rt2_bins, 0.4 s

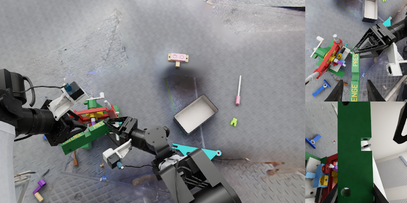R 364 26 221, 62 78 -10, 38 -18 91, 48. L 367 88 319, 5 -52 -86, -91 -39 18, 39. Camera 165 -64 875, 34 -10 -93, -29 -96 0

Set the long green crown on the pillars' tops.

0 129 129 131 129 126 128 245 128 128 128 128 128 128 147
